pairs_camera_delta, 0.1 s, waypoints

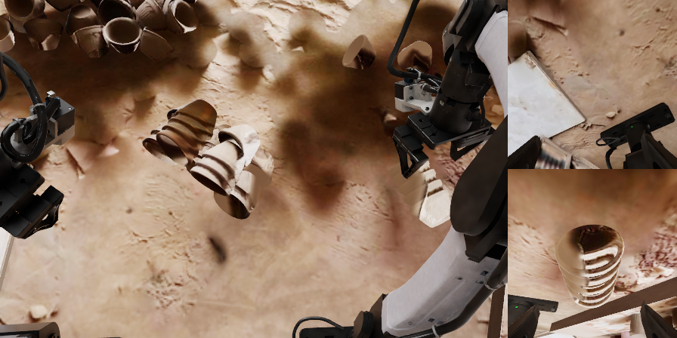R 285 -12 665, 3 66 75, 93 -30 22, 90. L -291 38 517, -7 39 92, 83 53 -16, 90. Camera 681, 7 -40 -91

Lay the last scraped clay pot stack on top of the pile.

R: position x=+0 y=+0 z=+0 rotation rx=-0.2 ry=+0.1 rz=-0.5 grip=+1 | L: position x=-2 y=+2 z=+2 rotation rx=-1.8 ry=+0.1 rz=-0.8 grip=+1
